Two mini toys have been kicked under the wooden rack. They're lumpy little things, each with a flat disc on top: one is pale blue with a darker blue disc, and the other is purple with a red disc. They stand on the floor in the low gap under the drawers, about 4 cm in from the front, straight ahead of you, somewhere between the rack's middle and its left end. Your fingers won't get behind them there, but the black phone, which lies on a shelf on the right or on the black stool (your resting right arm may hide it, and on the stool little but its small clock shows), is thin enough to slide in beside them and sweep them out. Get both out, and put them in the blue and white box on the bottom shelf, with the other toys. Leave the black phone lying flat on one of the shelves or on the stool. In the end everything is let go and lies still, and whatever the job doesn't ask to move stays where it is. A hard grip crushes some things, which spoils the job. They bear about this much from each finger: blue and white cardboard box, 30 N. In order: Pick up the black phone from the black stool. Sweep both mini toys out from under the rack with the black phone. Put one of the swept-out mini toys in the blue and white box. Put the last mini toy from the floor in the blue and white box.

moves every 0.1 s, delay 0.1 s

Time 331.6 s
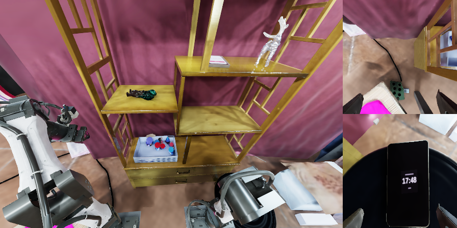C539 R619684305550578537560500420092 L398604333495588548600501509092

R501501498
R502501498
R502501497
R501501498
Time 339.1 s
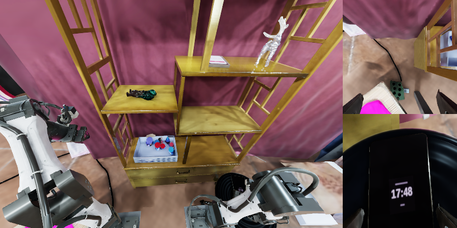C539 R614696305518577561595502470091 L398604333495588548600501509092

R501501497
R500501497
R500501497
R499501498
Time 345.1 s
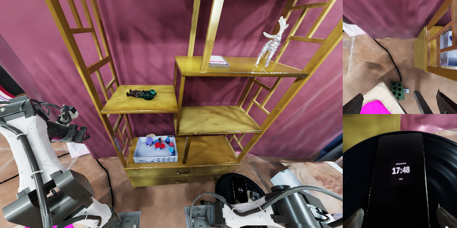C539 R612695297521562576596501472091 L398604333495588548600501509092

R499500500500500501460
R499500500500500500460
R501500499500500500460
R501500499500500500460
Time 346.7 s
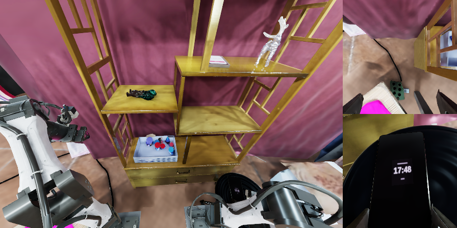C539 R603690295510570570597510477075 L398604333495588548600501509092

R498444499469496494490
R496444503470499495490
R490445511472501495490
R485446517474502494490
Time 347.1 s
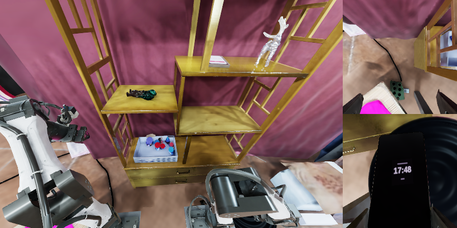C539 R595674294500592540599504490075 L398604333495588548600501509092

R475454523479503494490
R468461527483504493490
R459477524489506494490
R453489522493509495490
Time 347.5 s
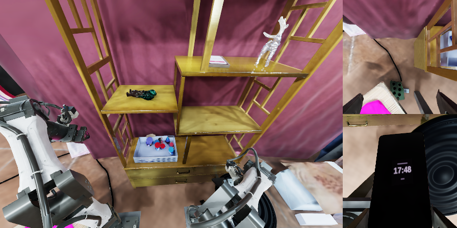C539 R581663299498600509600502506075 L398604333495588548600501509092

R448503515496512496490
R442516508497513499490
R440531499496514500490
R440539496495514500490
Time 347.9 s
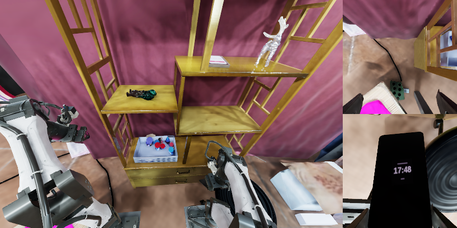C539 R563666302503600495599498514075 L398604333495588548600501509092

R441547499497514500490
R441552499497513500490
R443555495499513500490
R445557491499513501490
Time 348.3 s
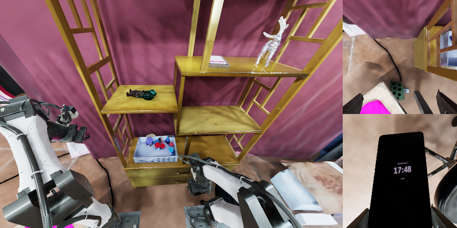C539 R544684302509599490598493519075 L398604333495588548600501509092

R448558490501513502490
R451560490502513502490
R455560492505512503490
R458560495507511504490
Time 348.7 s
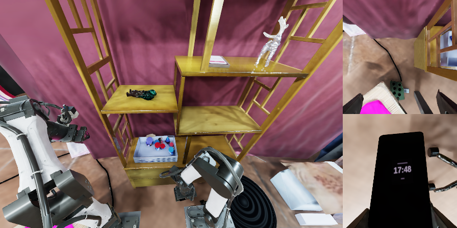C539 R528706301511599495598490518075 L398604333495588548600501509092

R463551500509509505490
R464543505511508506490
R467527506509506508490
R471517503505505509490
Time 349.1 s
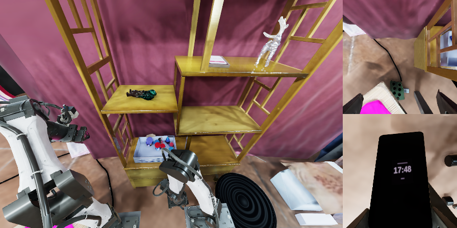C539 R519725299510599503598490516075 L398604333495588548600501509092

R478506503503505508490
R482501503501504506490
R483498504501504506490
R483497505501503506490
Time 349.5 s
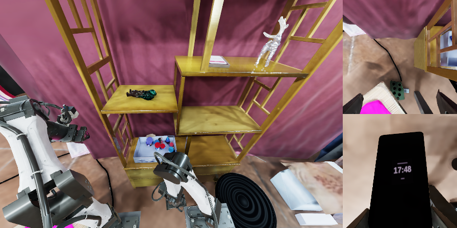C539 R517728299508600506599491515075 L398604333495588548600501509092

R485497504501503506490
R485497504501503506490
R486497503501503505490
R488497502500502504490
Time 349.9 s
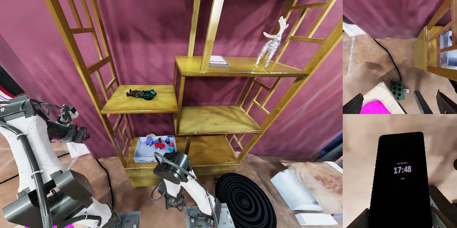C539 R516728300507600506599493513075 L398604333495588548600501509092

R491497502500501504490
R493498501500500503490
R495497501
R497498501
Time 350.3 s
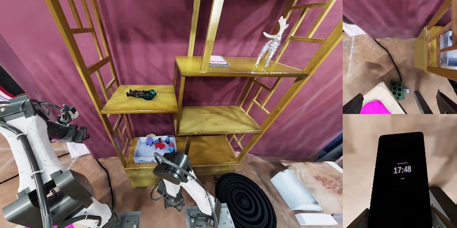C539 R514728300504600506599495512075 L398604333495588548600501509092

R498498501
hold
hold
hold
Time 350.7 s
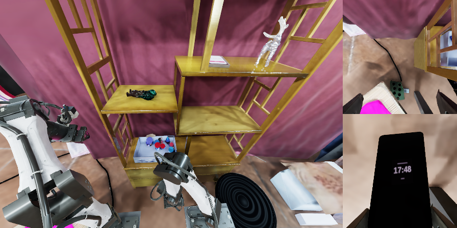C539 R513728300503600506599496512075 L398604333495588548600501509092

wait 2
R501507503505503500490
R501515505511507500490
R499532505518508499490
R504547502523509496490
R505553502526506497490
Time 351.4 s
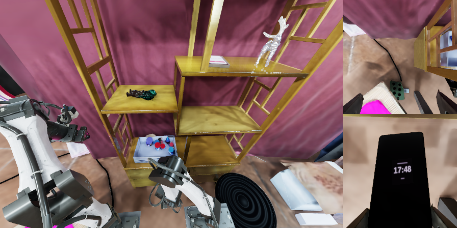C539 R507733302496598519599502510075 L398604333495588548600501509092

R505552504528505499490
R509547510528504498490
R511542516528503497490
R506532535526507498490
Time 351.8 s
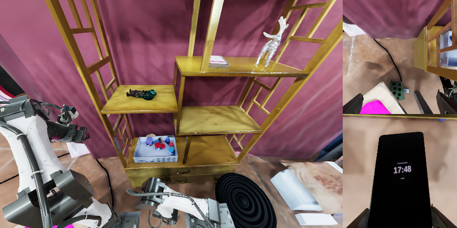C539 R503751301493591541599502512075 L398604333495588548600501509092

R503525550525510499490
R499520556524515500490
R500518555524517499490
R501517546522518496490
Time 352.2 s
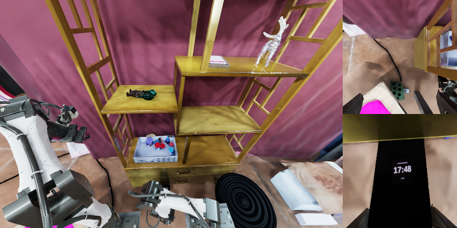C539 R497761313494580559600506502075 L398604333495588548600501509092

R501515542521521496490
R503516543520525500490
R504518545520528504490
R515513532515532506490
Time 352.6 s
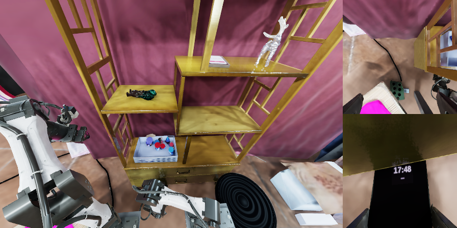C539 R490768326507571570598507483075 L398604333495588548600501509092

R523506517511535509490
R535503506508532504490
R544505504505529499490
R553506499503526496490
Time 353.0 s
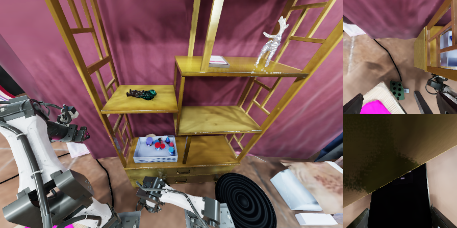C539 R493769331527568568589509455075 L398604333495588548600501509092

R560508493500524494490
R561507484498518495490
R558505479496514496490
R555500477494510498490
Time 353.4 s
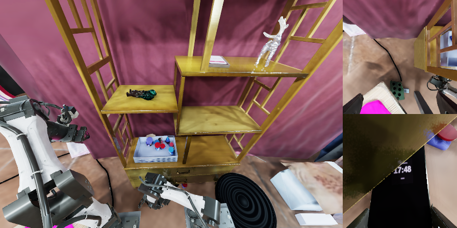C539 R506770329544569557577505436075 L398604333495588548600501509092

R549495478492509500490
R537488489492512504490
R528483498493516506490
R519485503496514506490
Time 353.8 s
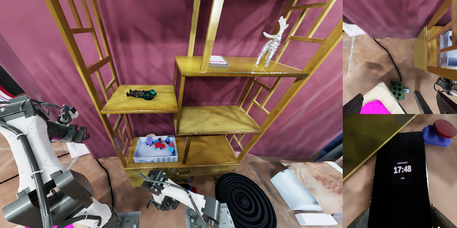C539 R521768322548575545569499428075 L398604333495588548600501509092

R515489502498510504490
R513495498499504500490
R512497497499502498490
R511498498
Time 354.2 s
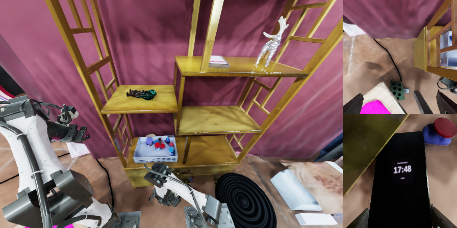C539 R522765324547580538562502421075 L398604333495588548600501509092

R510498498
R510498498
R510498498
R509498499
R506498500
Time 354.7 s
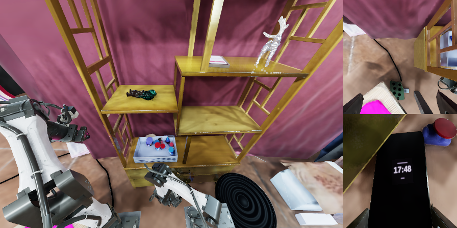C539 R524765323548580537561500421075 L398604333495588548600501509092

R503498501
R502498502
R502498501
R502498501
R501499502
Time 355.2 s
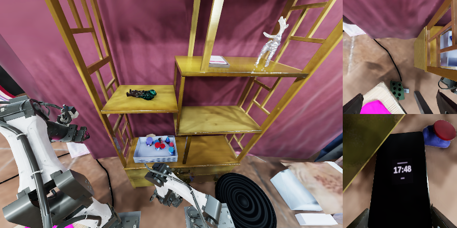C539 R525765323548580537561500420075 L398604333495588548600501509092

hold
hold
hold
hold
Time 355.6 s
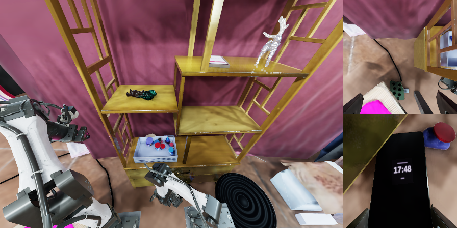C539 R525765323549579537561500421075 L398604333495588548600501509092

hold
R501501500503495496490
R504502500506491492490
R499506496508481488490
R496511488507471484490
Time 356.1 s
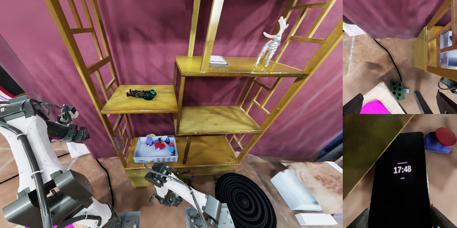C539 R525764324549576542564501423075 L398604333495588548600501509092

R485510487505463485490
R477508489501460487490
R474505498499460486490
R478503505497461483490
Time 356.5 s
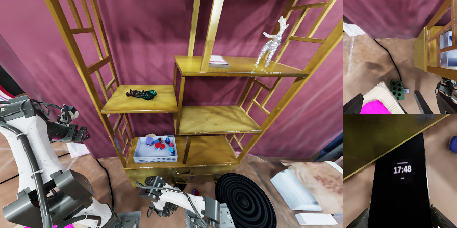C539 R514767321534570563586503450075 L398604333495588548600501509092

R491505507497461480490
R499507506497461479490
R501511505498460481490
R502515504499461484490
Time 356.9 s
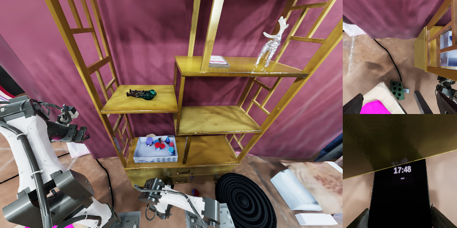C539 R502767325509568573599504484075 L398604333495588548600501509092

R500515503500462487490
R498515502500462489490
R491516499498462487490
R482518496497462486490
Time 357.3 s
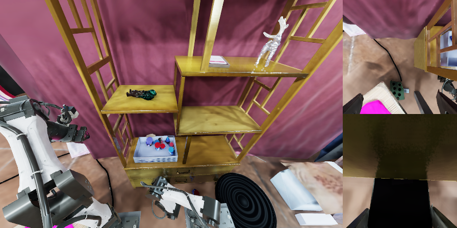C539 R499767330486564576599503516075 L398604333495588548600501509092

R468514489497460489490
R459510485497459494490
R455506482497458497490
R454503482497458500490
